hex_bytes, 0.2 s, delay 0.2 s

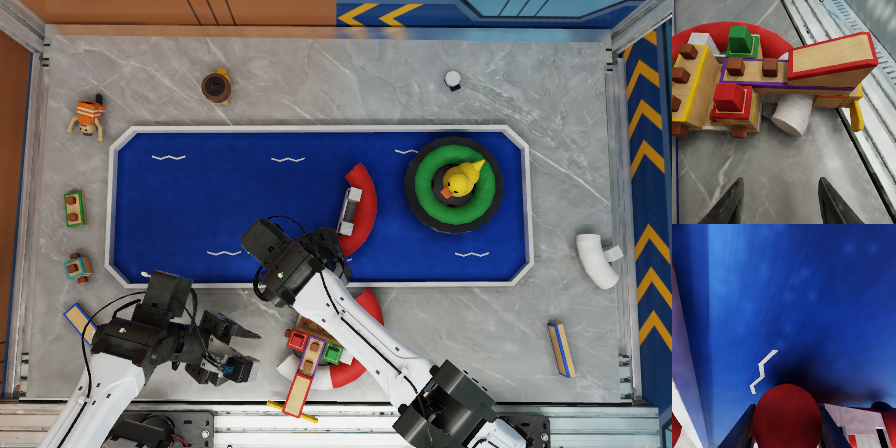R 5 823 30, 30 92 24, -35 -13 93, 41. L -145 792 -145, 71 66 -23, -30 -1 -95, 55. Camera 860, 1 100 10, 100 -1 0

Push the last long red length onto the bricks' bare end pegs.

7D98856B786B9A5A6BFFF89A68D7E89FE70B67B607
